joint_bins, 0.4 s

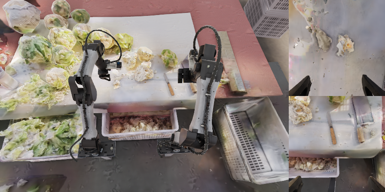R joints -14 77 99 -85 -7 -11, 272 -277 313, 47 1 -88, -1 -100 -2, 93. L joints -4 131 125 -81 13 84, 452 165 113, 3 -22 -98, -100 -3 -2, 78. Camera -149 -40 945, 46 -2 -89, -4 -100 0

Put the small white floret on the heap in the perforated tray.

128 128 128 128 128 128 255 126 137 135 127 126 137 211
